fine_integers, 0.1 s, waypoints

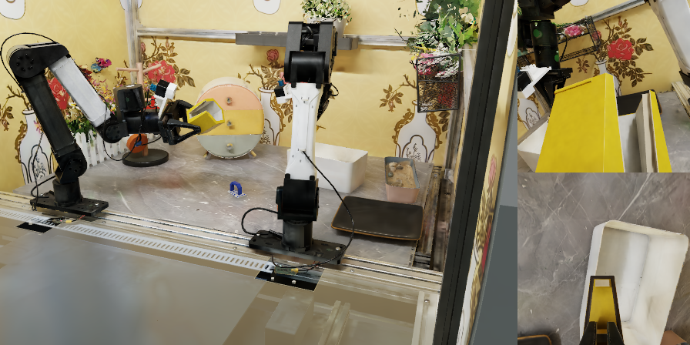R 391 -218 191, 22 20 -96, 98 -2 22, 10. L 182 17 225, 18 -98 7, -93 -19 -33, 68. Camera -887 -568 528, 87 34 -34, 37 -93 0
39138,-21788,19098,21843,21901,4615,1027,18178,1666,22478,11375,-13278,16192,6773

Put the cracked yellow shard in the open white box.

41961,-23285,16670,22503,21957,4385,352,18210,1650,22575,11399,-13223,16273,5678
